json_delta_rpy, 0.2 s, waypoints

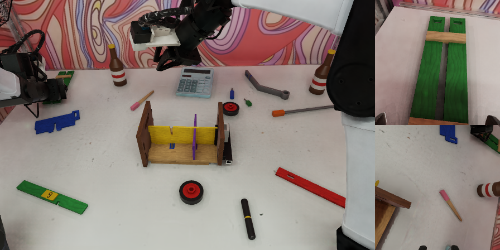R 383 38 220, 21 66 -72, 81 29 51, 19. L 559 438 34, 84 15 -52, 18 -98 -1, 83. Camera -127 -34 495, 74 2 -68, 0 -100 -3

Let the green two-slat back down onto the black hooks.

{"left": {"position": {"x": 13.6, "y": -0.3, "z": -11.5}, "rotation": {"roll": -0.2, "pitch": 0.4, "yaw": -4.0}, "grip": 0.88}}
